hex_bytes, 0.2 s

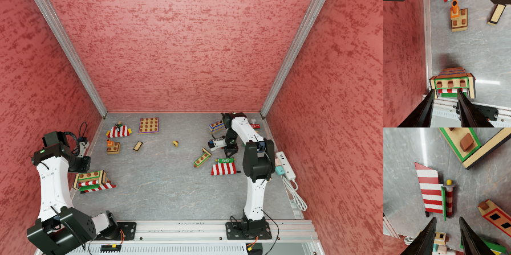R 208 814 483, -2 98 -17, -7 17 98, 42. L -474 701 341, -17 94 29, 99 17 3, 41. Camera 893, 1 77 63, 100 -1 0

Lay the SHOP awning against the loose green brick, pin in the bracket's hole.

80C7F98438487F17FD8DB800800800800800800924
